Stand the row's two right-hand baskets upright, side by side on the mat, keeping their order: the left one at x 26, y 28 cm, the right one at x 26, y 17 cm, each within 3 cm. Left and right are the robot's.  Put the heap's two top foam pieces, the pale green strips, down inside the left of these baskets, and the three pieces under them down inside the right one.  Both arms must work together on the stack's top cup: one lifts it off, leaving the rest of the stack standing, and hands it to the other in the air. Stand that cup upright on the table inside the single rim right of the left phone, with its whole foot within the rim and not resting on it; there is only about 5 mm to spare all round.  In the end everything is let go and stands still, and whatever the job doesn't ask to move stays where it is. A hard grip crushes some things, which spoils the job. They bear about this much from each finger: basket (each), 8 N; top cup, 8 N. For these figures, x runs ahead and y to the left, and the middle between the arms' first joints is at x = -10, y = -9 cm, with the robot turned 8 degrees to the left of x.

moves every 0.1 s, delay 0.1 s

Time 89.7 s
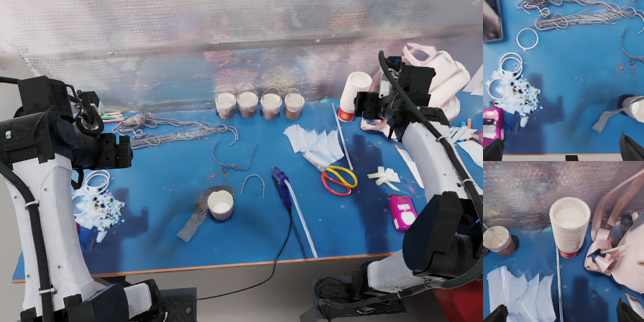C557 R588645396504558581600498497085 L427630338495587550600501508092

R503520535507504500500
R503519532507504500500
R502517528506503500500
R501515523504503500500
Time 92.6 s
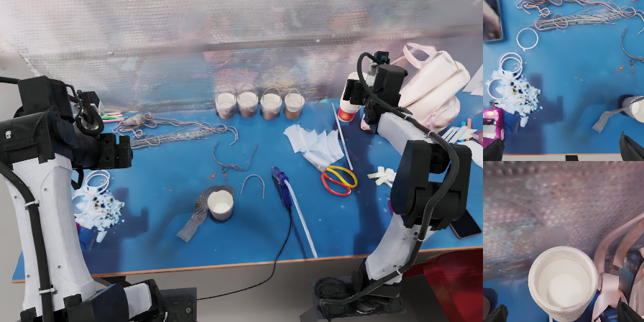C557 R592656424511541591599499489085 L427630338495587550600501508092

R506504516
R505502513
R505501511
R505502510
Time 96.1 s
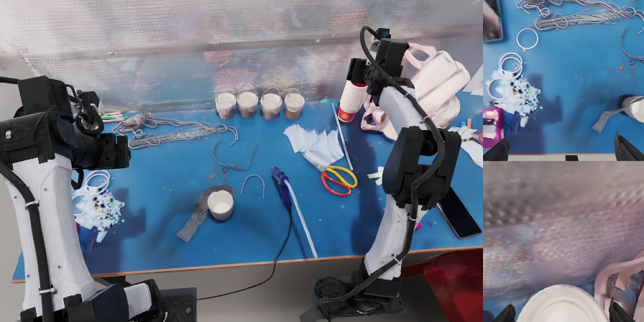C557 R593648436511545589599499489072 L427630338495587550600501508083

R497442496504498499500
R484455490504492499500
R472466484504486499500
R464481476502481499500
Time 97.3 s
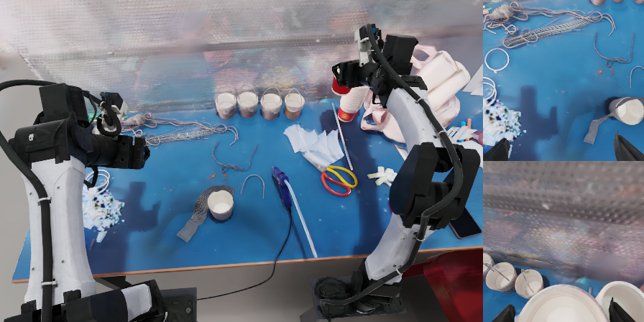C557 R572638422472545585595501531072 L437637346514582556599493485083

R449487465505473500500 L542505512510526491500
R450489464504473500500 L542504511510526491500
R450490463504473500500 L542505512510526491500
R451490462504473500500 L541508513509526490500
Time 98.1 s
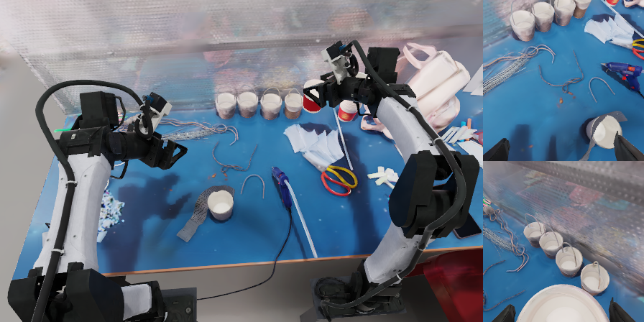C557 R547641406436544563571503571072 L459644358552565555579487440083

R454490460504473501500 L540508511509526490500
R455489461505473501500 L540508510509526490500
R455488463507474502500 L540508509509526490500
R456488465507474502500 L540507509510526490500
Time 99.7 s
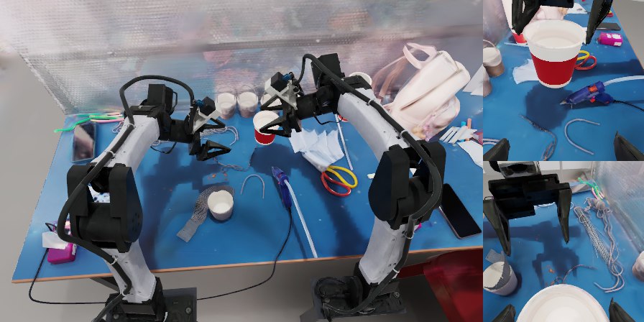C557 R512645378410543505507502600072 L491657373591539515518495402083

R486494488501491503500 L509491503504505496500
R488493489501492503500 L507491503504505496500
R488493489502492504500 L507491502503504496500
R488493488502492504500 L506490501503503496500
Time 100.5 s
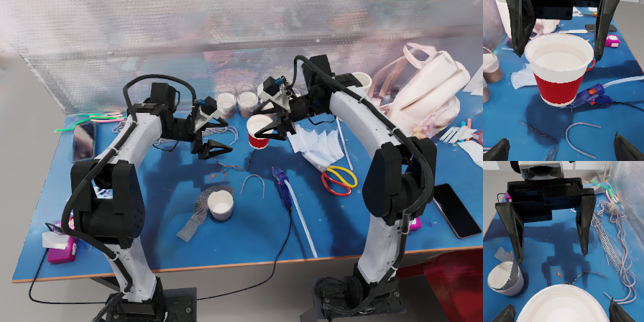C557 R508646375410543498498501600072 L493656374592537512514498401083

R493492493500496503500 L503496500
R494492493500496503500
R495494494500497503500
R497496496
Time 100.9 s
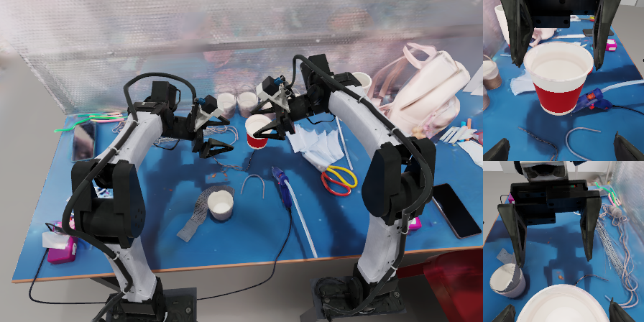C557 R507645374409542496496501600072 L493654373593534511512498401083

R499497498
R499498499
hold
hold
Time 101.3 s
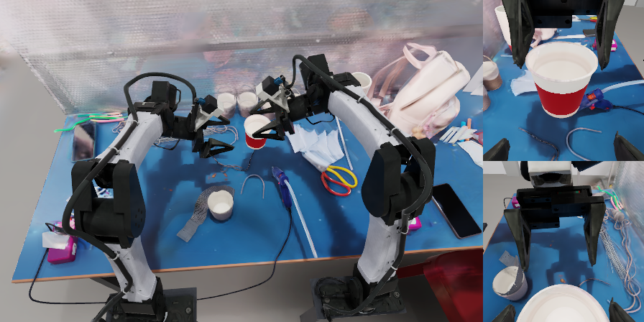C557 R506644373409540494495501600072 L494654374593534511512499401083

hold
L511502501500500501500
L522504502501500502500
L529508501499499504500
L526512499495498505500
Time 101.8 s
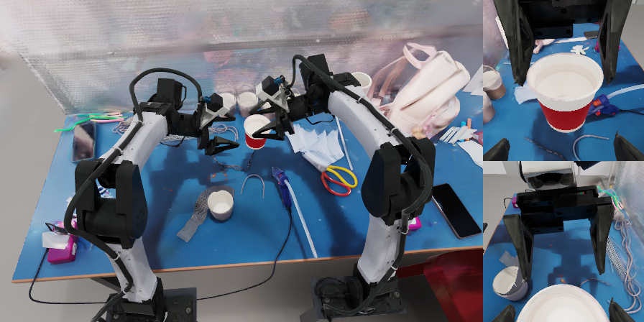C557 R506644373408540494494501600072 L499653375594533511510505401083

L516515498493497505500
L512516499494496505500
L510516501495496504500
L510517499495497504500
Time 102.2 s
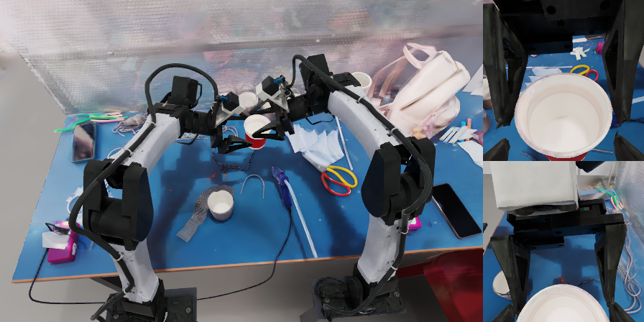C557 R506644373408540494494501600072 L506653376593535511510506401083

L508518498494497504500
L506518499495497504500
L505517499496497504500
L504517499496497504500
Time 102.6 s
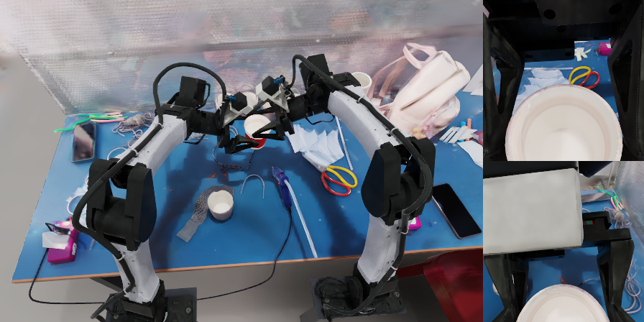C557 R506644373408540494494501600072 L510653376593536512510505401083

L504517499496498504500
L504517499496498504500
L501515499496498504500
L499512499497498503500
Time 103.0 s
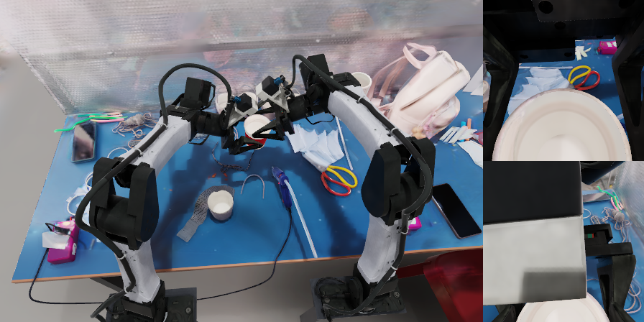C557 R506644373408540494494501600072 L513655376592537511510504401083

L497510500498498503500
L497510500498498503500
L497509500498498502495
L497509499498498502495
L498509499498498502495
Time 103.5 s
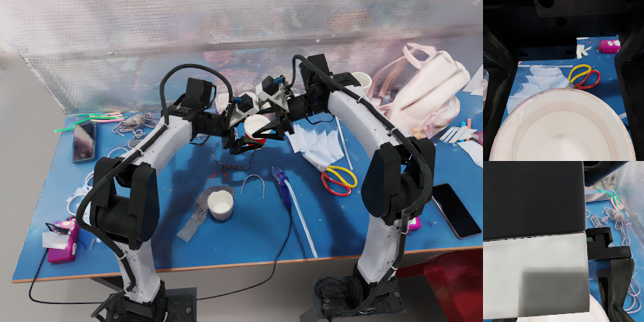C557 R506644373408540494494501600072 L513656376592538512511504401079

L498507499498499502495
L499504499499499501495
L499502499500500500495
L499501499500500500495
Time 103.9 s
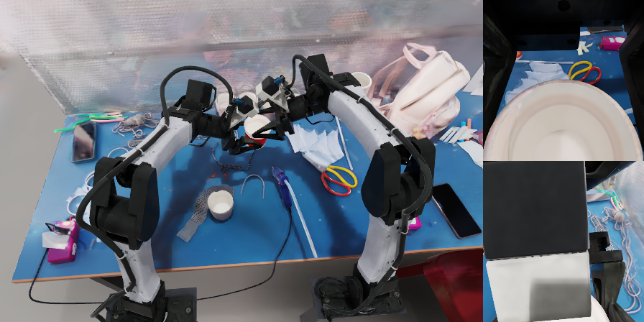C557 R506644373408540494494501600072 L512658376591540512512502401072

L500499500500500500495
L500498500500500500495
L500498500501500500495
L500498500501500500495
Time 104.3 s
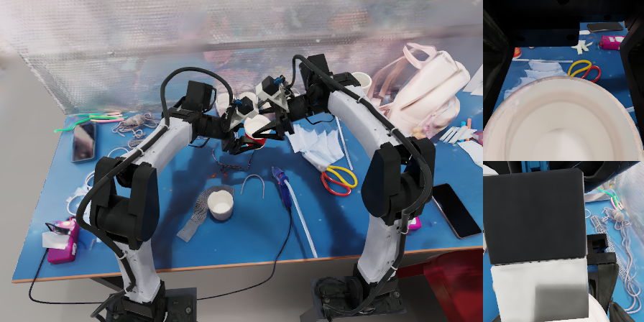C557 R506644373408540494494501600072 L512658376591540512512502401064

hold
hold
hold
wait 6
R500500499500500500516
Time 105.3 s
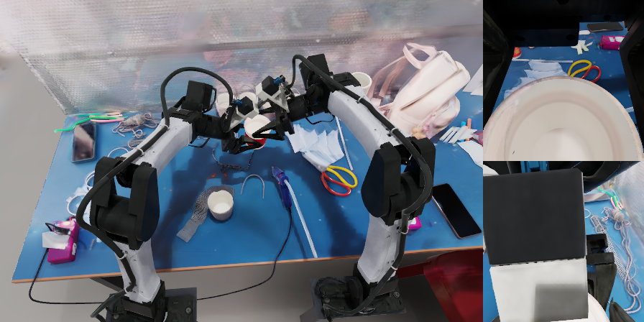C557 R506644373409540494495501600072 L512658376591540512512502401062

R500500499500500500516
R500500500500500500508
R500500499 L500498499
R500500499 L500498499
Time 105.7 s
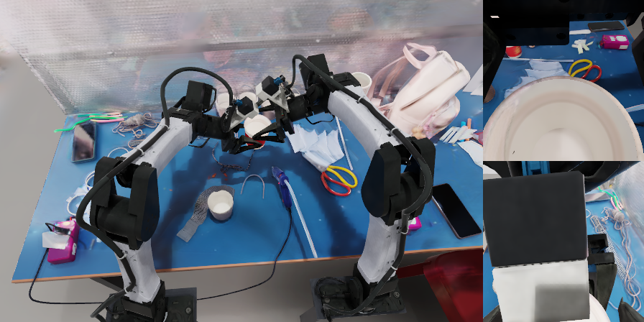C557 R506644373409540494495501600087 L512658376591540513513502401062

L500498499
R515498500 L500498499
R530495501
R541493504503500499500 L486498498
R548494510506500500500 L469500499
R547505511507499496495 L455502502500495500500
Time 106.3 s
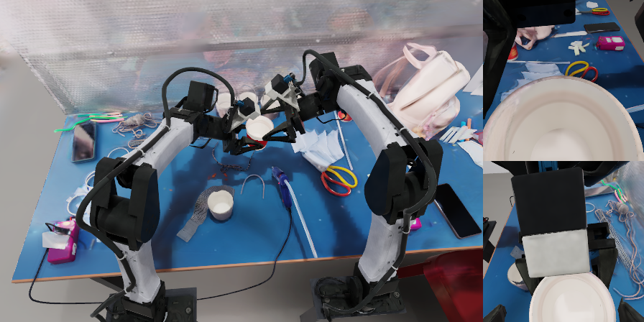C557 R514641371410543493495506600087 L512658375591541511511501401062

R544516510507498493495 L453501504503493498500
R543525509507497488495 L456501503503490498500
R545531509507497483495 L457502505502486498500
R545535508506497481495 L456505506500483498500
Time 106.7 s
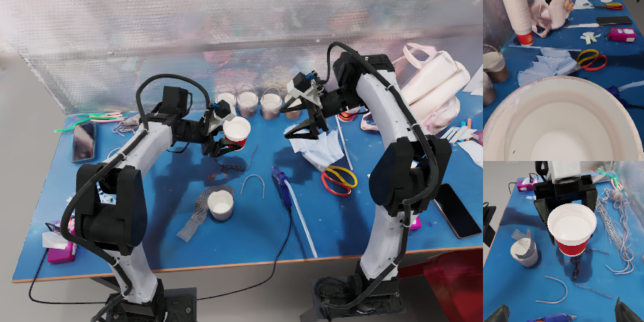C557 R527642372413550494495503600081 L496660376589540521522504402062

R546537506505497479495 L456508507497481498500
R547537505503497478495 L455511508496479498500
R548537504502497478495 L455513509495478498500
R549537503501498478495 L454513508494478498500
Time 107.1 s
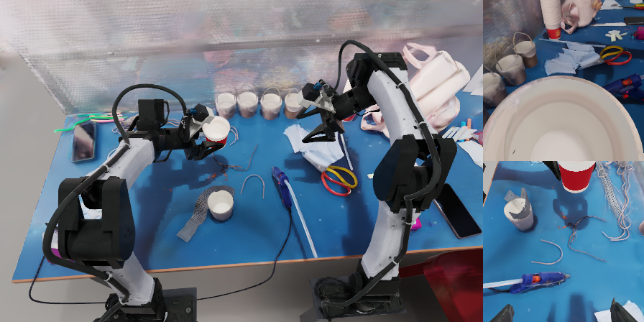C557 R539649373425566496492498600074 L483661378584537539540508408062

R550537502500498478495 L454513509494478498500
R550538499498498478495 L453513509495478498500
R550539498498498478495 L453513509496477498500
R551540496497498478495 L453513509496477498500
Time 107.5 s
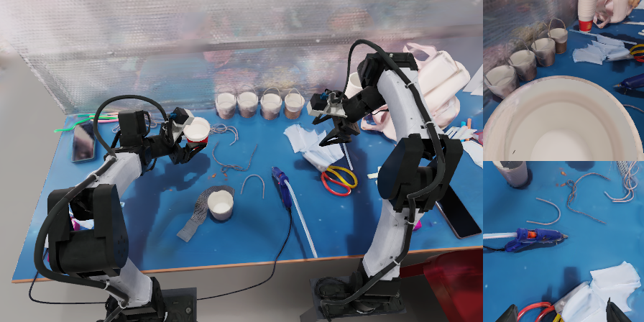C557 R552657373440580498490495599067 L468665381574536557559507419062

R551539496497498477495 L453513509495477498500
R551537495498498477495 L452513509495477498500
R551535493498499477495 L451513509496477498500
R551534491498499477495 L451513509497477497500
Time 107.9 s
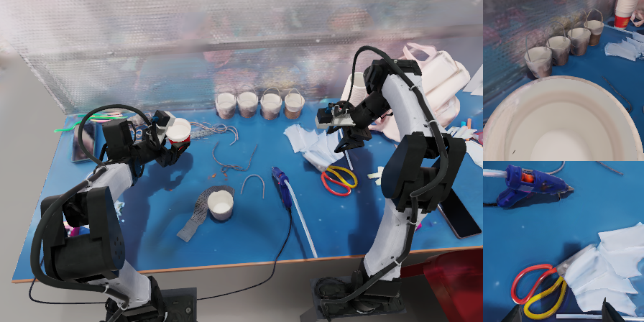C557 R564667374459591498488497599060 L454668383560535571575506434062

R551530490499499477495 L451514508497476497500
R549528489499498477495 L451516508496476497500
R548527488499498477495 L450518508495476497500
R547529487499498477495 L449520508495476497500
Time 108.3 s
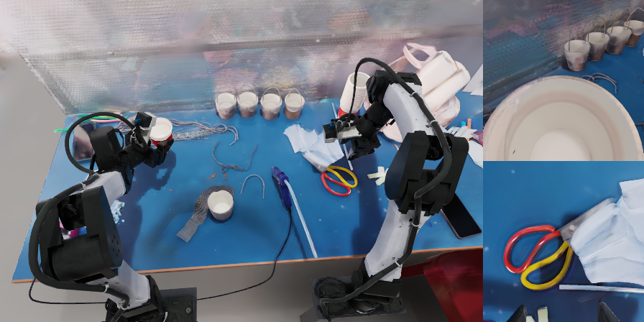C557 R576678374479598499486498599053 L440669385544533584588506452062

R546531485499499477495 L448524508495476496500
R544531483498499477495 L448528508494476496500
R543531483498499477495 L448528507494475496500
R541530483498499477495 L448528507495475496500
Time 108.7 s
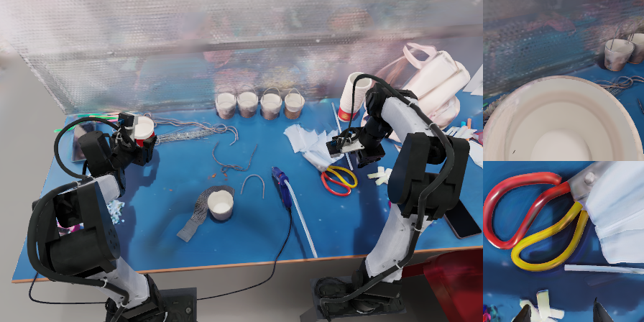C557 R587689373499600502484498599046 L426671387525532592596506472062

R540529482497499478495 L447528506495475496500
R535522482497500481495 L448534505495474495500
R530516484497500485495 L449534506495474496500
R523508487497500490495 L454538506496474496500
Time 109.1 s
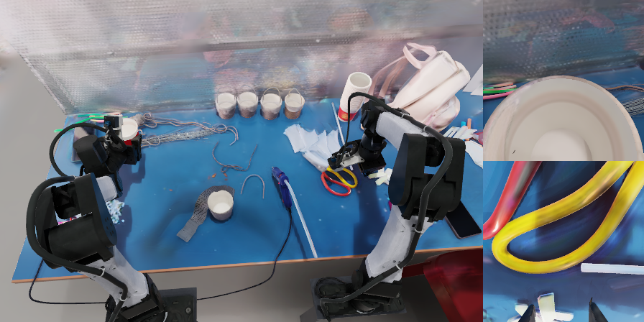C557 R594699371517598504482499598039 L412676390504531595600504494062

R517502489497500493495 L458539505496476496500
R513500491497500495495 L466533503496480496500
R511500491498501496495 L471530502496483497500
R511500492498501497495 L475523503498485498500
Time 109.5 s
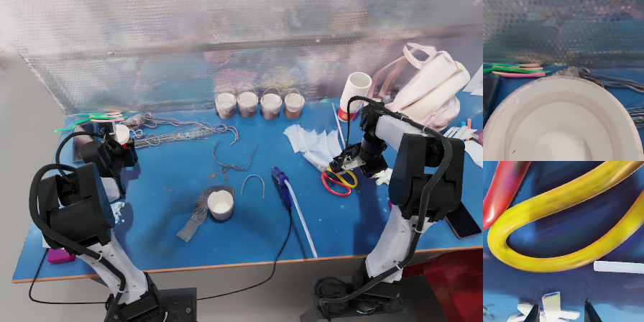C557 R597700370522597504481501598032 L403685391487533593599502513062

R510501491498501497495 L477522504498486498500
R508500493 L480520504499488498500
R505500496 L483516505499490499500
R503499499 L486512505499492499500
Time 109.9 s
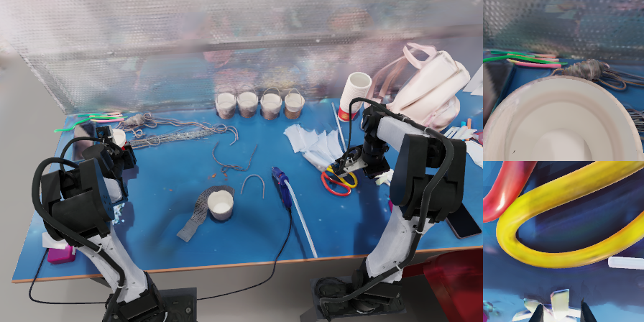C557 R599700368525597502482503598027 L399690390478534591597501523062

L487510505500493499500
L486510506500493500500
L486513506499493499500
L487513506499493499500
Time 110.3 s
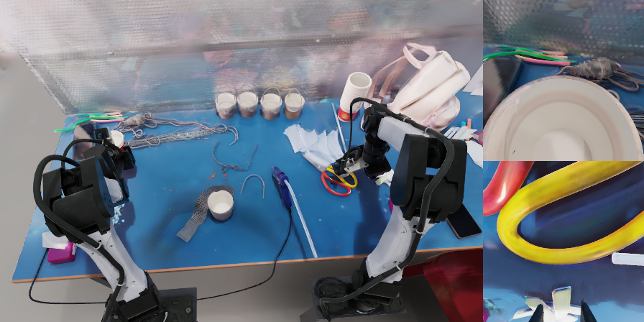C557 R600700368525597502482503598027 L396692390473535590596500528062

L489510505500494500500
L491507505500495500500
L493507505500496500500
L494507505
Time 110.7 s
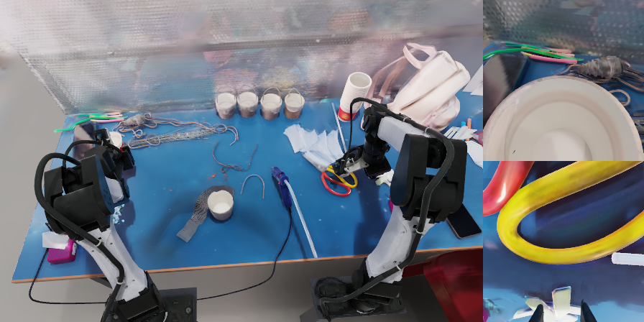C557 R600700368525597502482503598027 L395693390470534589595501532062

L495507505
L496507505
L497505504
L498502503
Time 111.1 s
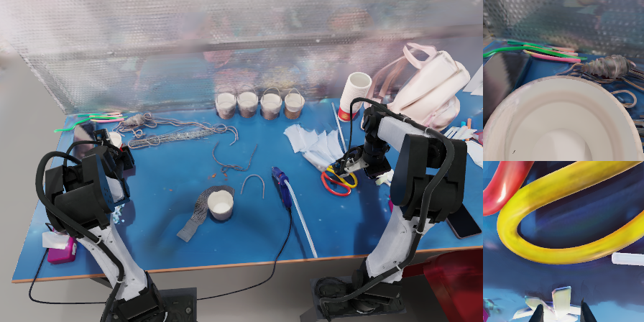C557 R600700368525597502482503598027 L394695391469535588594501533062

hold
hold
hold
hold
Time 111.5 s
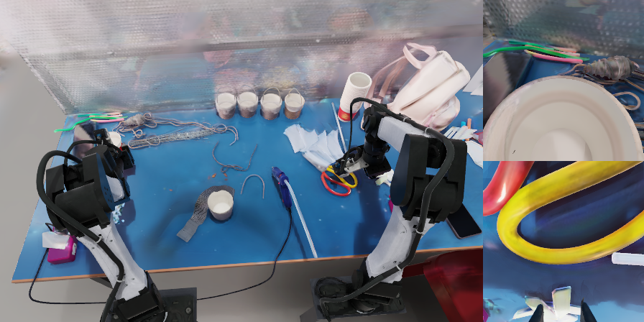C557 R600700368525597502482503598027 L393695391468535588594500534062

hold
R498504500500499501500
R496508500
R498510500
R501511499
R504511499
R506511498
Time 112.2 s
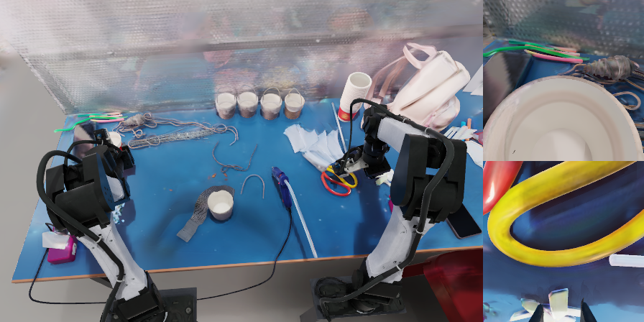C557 R600701368526597503482501598027 L393695391468535588594500534062

R506511498
R506512498
R503512499 L499502498
R501512499497499501500 L498505496
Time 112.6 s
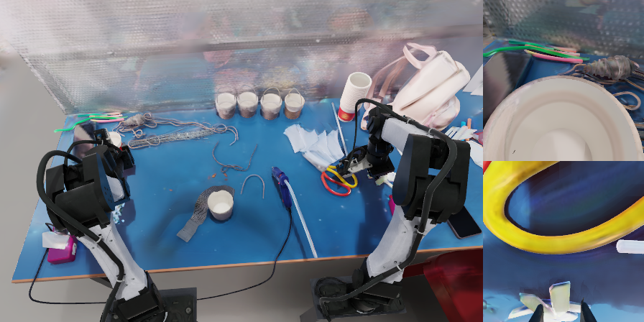C557 R603701368526596504482501598027 L393695392468534588594501534062

R498512499497499501500 L498508495
R498512500 L499511494
R498512500 L500512494
R498512500 L500513494
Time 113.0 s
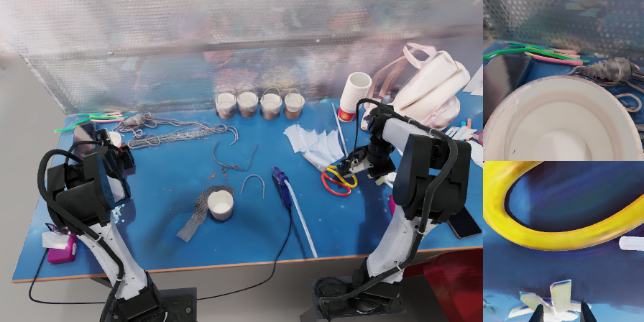C557 R603701368526596504482501598027 L393696392467533589594501534062

R498511500498499501495 L500511494497500499500
R498507500499499501495 L500510494497500499500
R499503500499499501495 L499507494
R499502499499500500495 L499507494
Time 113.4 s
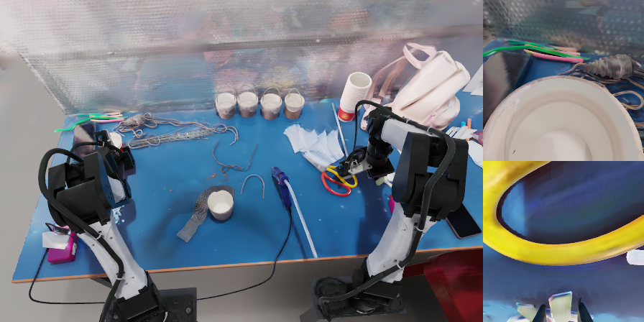C557 R603703368526597502482502598022 L393697392467533589594501534062

R499502499500500500495 L500507494
R499501500500500500495 L500507494
R499500500500500500495 L501507494
R499500499500500500495 L501506495
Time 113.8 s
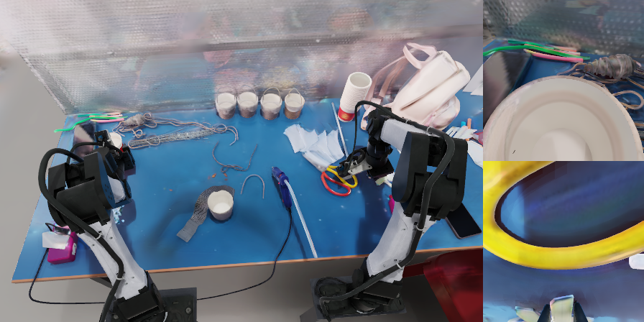C557 R603704368526597502481503598016 L393697392468533589594501534062

L500505495
L500502497
R500500499500500500509 L499501498
hold
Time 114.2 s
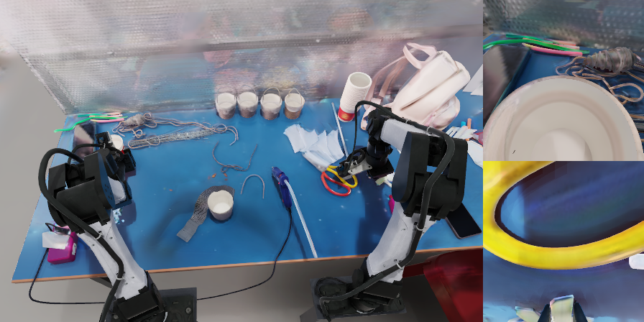C557 R603704368526597502481503598016 L394699391468535588594500534062

L498499499
hold
hold
hold
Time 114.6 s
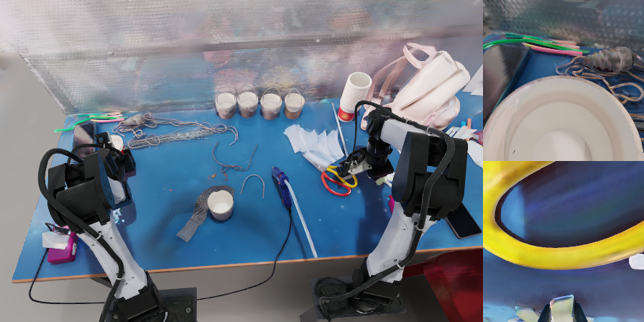C557 R603704368526597502481503598016 L393699391468535588594500534062

R500496500
R500492502
R501487504
R502483507
R503480511
R503480512503500500500
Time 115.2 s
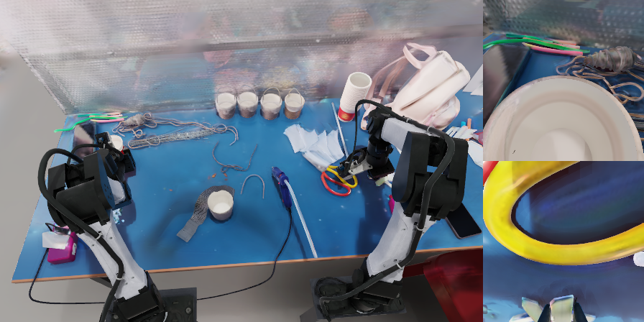C557 R603702368525597500481505598016 L393699391468535588594500534062

R503482511503500500500
R503483511503500500500
R502483511503500500500
R502483510503500500500
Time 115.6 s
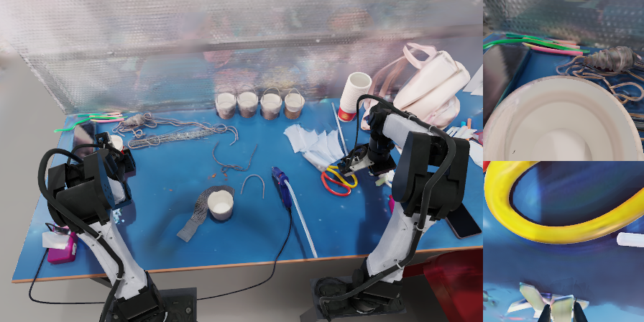C557 R603699369525597500481505598016 L393699391468535588594500534062

R502485510503500500500
R502487509503500500500
R502489508503500500500
R502490507
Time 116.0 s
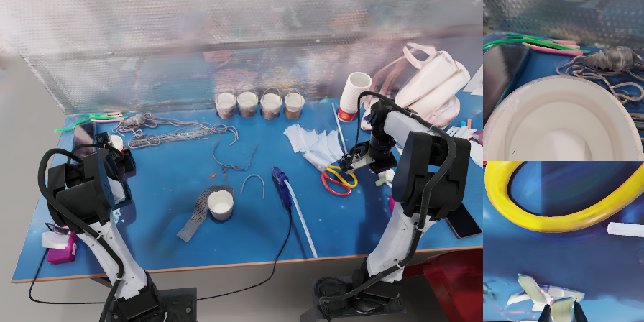C557 R604698370525597500481504598016 L393699391468535588594500534062

R502490507
R502492506
R501495503
R501497501
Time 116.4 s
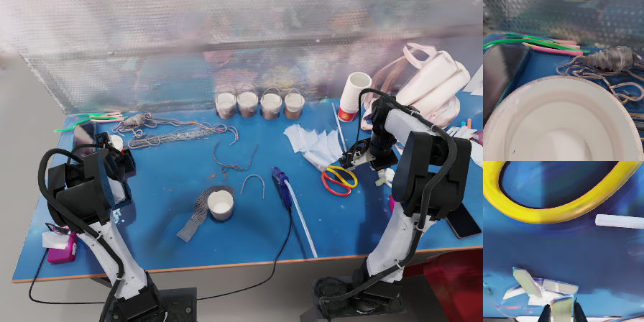C557 R604696371525597502481503598016 L393699391468535588594500534062

R501498500
R501498501
R501498500
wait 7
R490490505500507502500 L500500500500500500527
R480481510500515505500 L500500500500500500527
R474479519502521507500 L500498502501500500512
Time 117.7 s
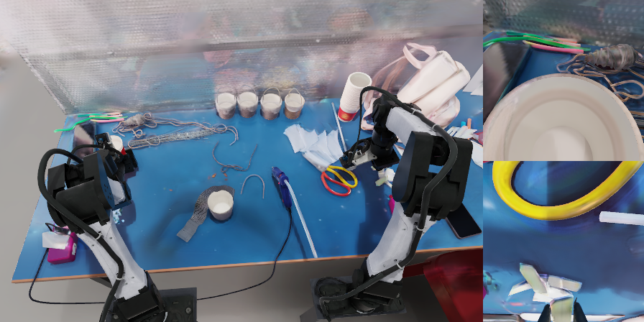C557 R603693371524597500484504599016 L393699390468536588594500534082

R467487522503524509500 L501497502
R463498519501525512500 L500497502
R462502517500526514500 L500497502
R462502519501526515500 L501497502
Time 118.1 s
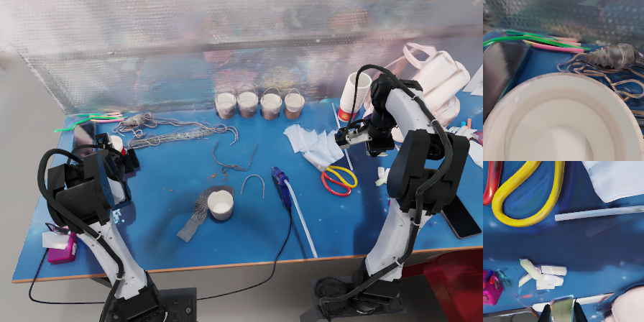C557 R596682376516599500505500600016 L393699390468536588594500534088

R461502520501526515500 L501498502
R460503519501525516500 L504493492
R459504519502525516500 L507489481
R458505518502525516500 L510486473
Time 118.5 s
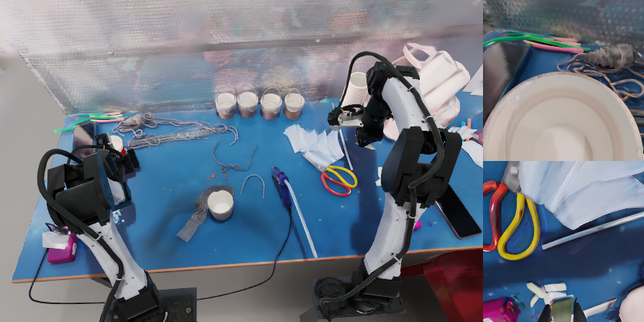C557 R587677382503600503529497596016 L394698389468536588594500534088

R458505517502524517500 L510485471
R458505517502524517500 L507486471
R459505518504524517500 L506486471
R458503520506524516500 L501483471
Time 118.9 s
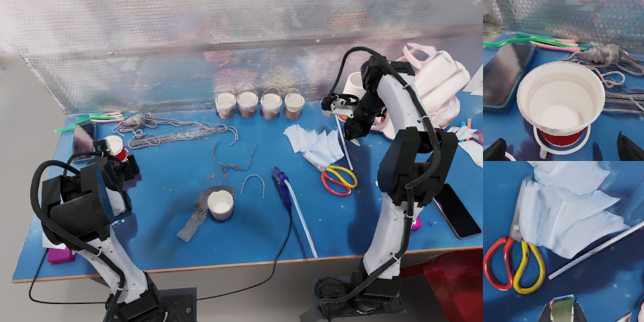C557 R577674388490599510551496586016 L397692379467535588594500535088

R458502515505523516500 L498482471
R458498511505523515500 L493480473
R459493511507523515500 L491479476
R460493510508523515500 L491479477
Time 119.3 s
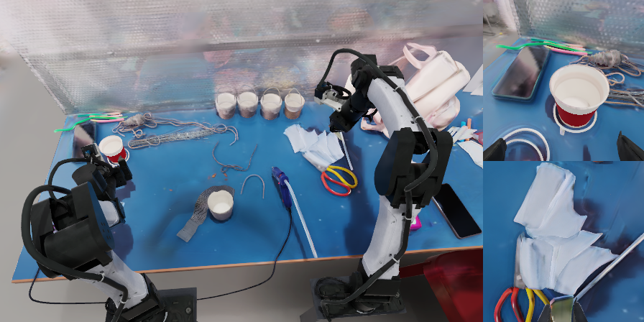C557 R567674395481595524569495572016 L394684369465534587593500537088

R461495509508523514500 L492478477499503500500
R462498508508523513500 L492478477500504500500
R463499508508522513500 L492477478500504500500
R466501507508523511500 L493480480500504500500
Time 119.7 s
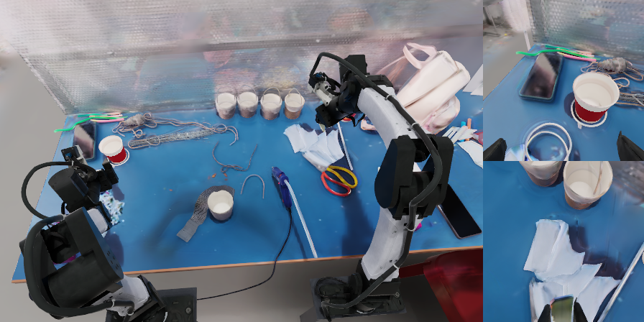C557 R556670401476587544583495556016 L389676361464535587592500538088

R469501508508524510500 L494480483500505500500
R471503508509524508500 L495482489501505501500
R473503509510525507500 L496482494501505501500
R476504509510525505500 L498485501502504502500
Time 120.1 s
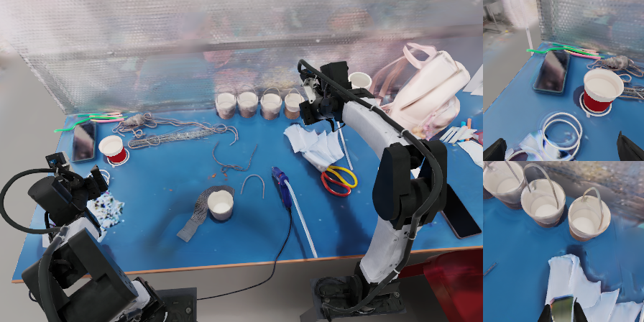C557 R545667406477576561592497539016 L387671353465537586593499538088

R478504510511525505500 L499488504502504502500
R479504511512526503500 L500492505502503501500
R480506510513526502500 L499493505501502501500
R481510511513526501500 L498493505
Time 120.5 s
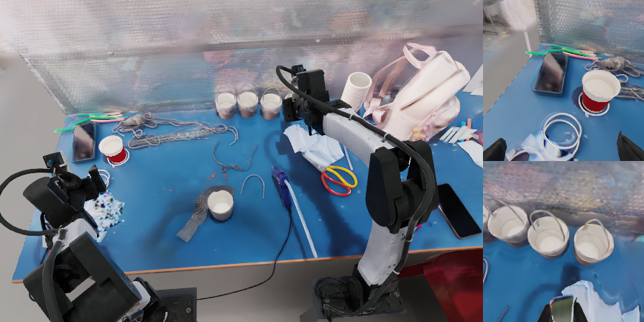C557 R536664411486563577598498519016 L387670353467536587593499536088

R483519511511526500500 L498493505
R484527511510526498500 L499495504
R485527511510525497500
R490519508508520497500
